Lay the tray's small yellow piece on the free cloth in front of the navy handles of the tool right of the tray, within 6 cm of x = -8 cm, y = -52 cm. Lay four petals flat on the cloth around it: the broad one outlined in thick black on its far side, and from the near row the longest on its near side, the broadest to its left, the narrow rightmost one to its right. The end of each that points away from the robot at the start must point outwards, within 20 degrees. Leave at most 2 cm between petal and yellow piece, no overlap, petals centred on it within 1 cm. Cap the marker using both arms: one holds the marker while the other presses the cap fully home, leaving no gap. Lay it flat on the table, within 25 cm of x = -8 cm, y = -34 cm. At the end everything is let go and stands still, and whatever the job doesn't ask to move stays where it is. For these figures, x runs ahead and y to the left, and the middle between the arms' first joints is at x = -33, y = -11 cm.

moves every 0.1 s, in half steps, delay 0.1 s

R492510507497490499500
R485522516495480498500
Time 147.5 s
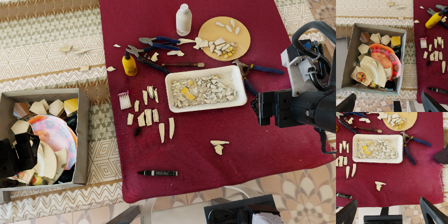C573 R558616289491588546599502514092 L420613266489587548598502518092

R468548535490456495489
R451568552485432493489
R432590568481406490484
R422602576482390487489
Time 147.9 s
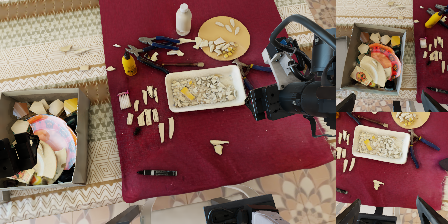C573 R554624295486592535594501534078 L420613266489587548598502518092

R417602582487380483484
R416594585493376481489
R418588590501372480484
R421590591505372479489
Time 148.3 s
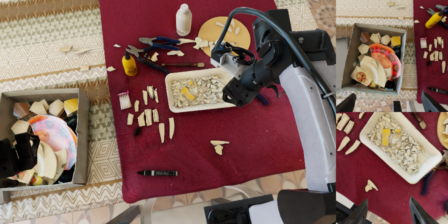C573 R541645308480598510561504579057 L420613266489587548598502518092

R427594591508372476484
R432596592512372474489
R437596590516374473485
R440594586518378474490
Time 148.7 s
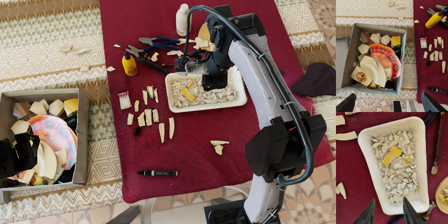C573 R528663322488599499502501600036 L420613266489587548598502518092

R454582571518400479491
R469572554515422484495
R485556535511448489500
R493548526508466493500
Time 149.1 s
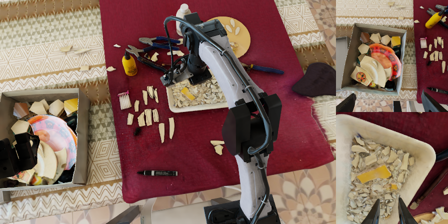C573 R520678332496600501456497590025 L420613266489587548598502518092

R498532511504480494500
R500528500498488494500
R499520496498492494500
R497518497499494496500
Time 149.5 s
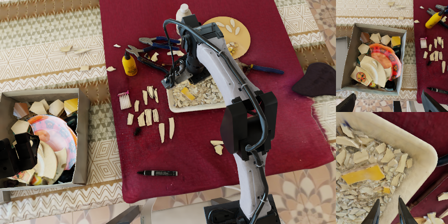C573 R520681334497600505448495585025 L420613266489587548598502518092

R497516497499494496500
R497514497499494498500
R497510499
R499510498
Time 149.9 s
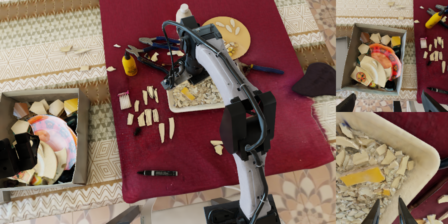C573 R520682334498600505446495584025 L420613266489587548598502518092

R500506500
R500504500
hold
hold
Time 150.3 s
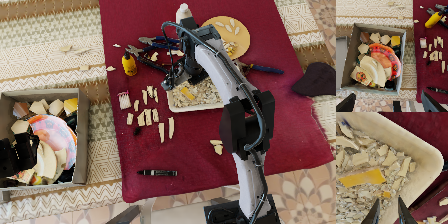C573 R520683334498600504446496584025 L420613266489587548598502518092

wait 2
R500506500497496499500
R502514499497490497500
R502516499495492498500
R503512501497494499500
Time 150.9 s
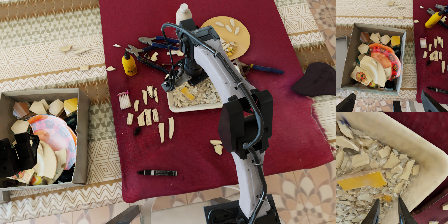C573 R520685334499600502444498583025 L420613266489587548598502518092

R501504504
R501506502497498499500
R502506499
R501508502
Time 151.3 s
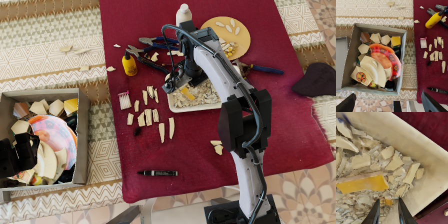C573 R520686333500600502442498581025 L420613266489587548598502518092

R501506502
R502506499
R502506499
R502506499
R501506502
R501506502
hold
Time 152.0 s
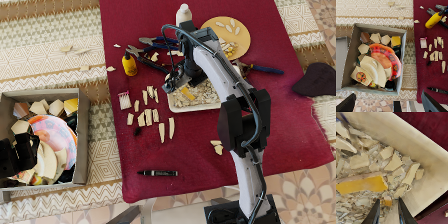C573 R520687334500600501442499581025 L420613266489587548598502518092

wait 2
R503506497
R506512493497500499500
R507512491
R507512491
R505512492496500500481
R505512492496502500481
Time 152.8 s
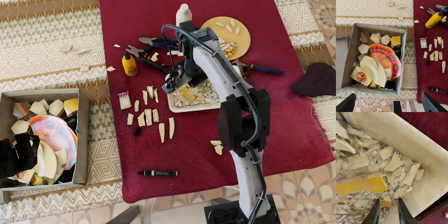C573 R520687334500600502442499581019 L420613266489587548598502518092

R505512490496502500493
R505512490496502500495
R505512490496500500495
R503512490496500500495
R503500490
R502490493500500500490
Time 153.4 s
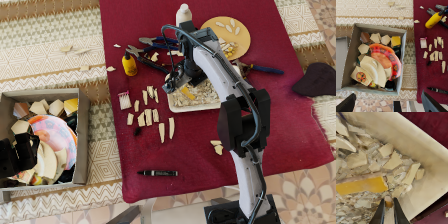C573 R520687334500600502441499581012 L420613266489587548598502518092

R500478500503500503490
R500468500505502502490
R500456500508502504490
R498444505512502504490
R507424497510508505490
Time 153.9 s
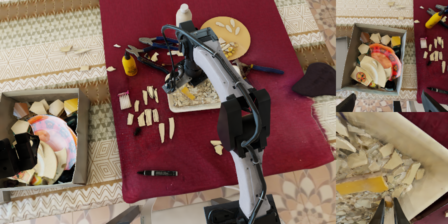C573 R520686334500600502441498581012 L420613266489587548598502518092

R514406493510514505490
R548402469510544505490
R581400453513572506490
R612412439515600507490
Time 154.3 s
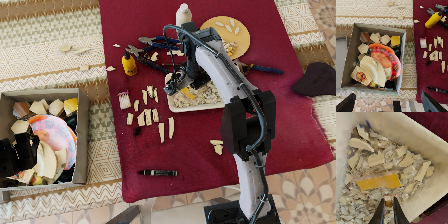C573 R524683328502600498448503586012 L420613266489587548598502518092

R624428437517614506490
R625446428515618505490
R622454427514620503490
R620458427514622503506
